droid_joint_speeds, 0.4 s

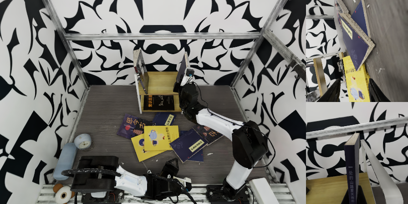R joints 33 102 74 31 36 6, 504 -101 319, 100 -6 2, -5 -99 -12, 6. L joints -92 94 34 19 -51 57, 122 -45 81, 76 -49 -42, -34 25 -91, 42. Camera -120 67 891, 62 -1 -78, -1 -100 0

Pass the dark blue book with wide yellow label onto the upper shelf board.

[-0.03, 0.01, -0.08, 0.09, -0.03, 0.00, 1.00, 0.00, 0.00, 0.00, 0.00, 0.00, 0.00, 0.53]
